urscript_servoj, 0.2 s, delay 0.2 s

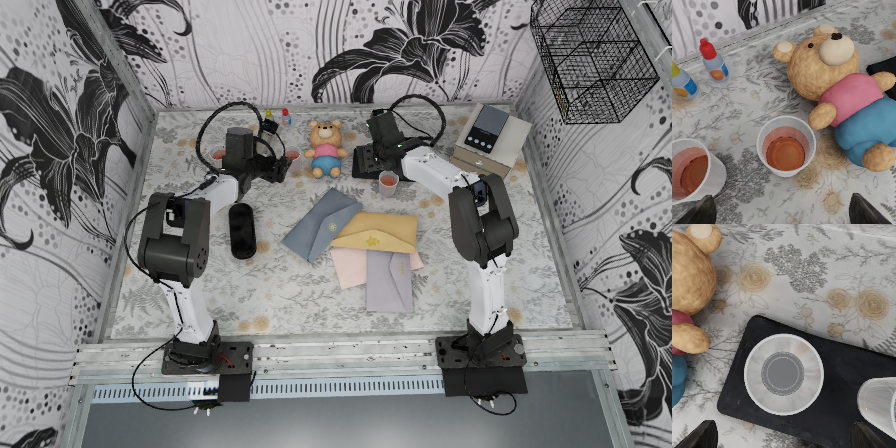R joints 25 121 91 -23 10 12, 503 -102 95, 62 10 -78, 17 -99 1, 76. L joints -11 110 66 6 17 10, 496 163 110, 70 -41 -59, -50 -86 1, 76. Camera -166 21 995, 46 -1 -89, -3 -100 0
servoj([0.4344, 2.1120, 1.5961, -0.4044, 0.1687, 0.2161]) # right
rq_move(46) # right
servoj([-0.1863, 1.9254, 1.1575, 0.1065, 0.2955, 0.1664]) # left
rq_move(47) # left

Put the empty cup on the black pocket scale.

servoj([0.4207, 2.3020, 1.6914, -0.3067, 0.1558, 0.1979]) # right
rq_move(61) # right
rq_move(46) # left
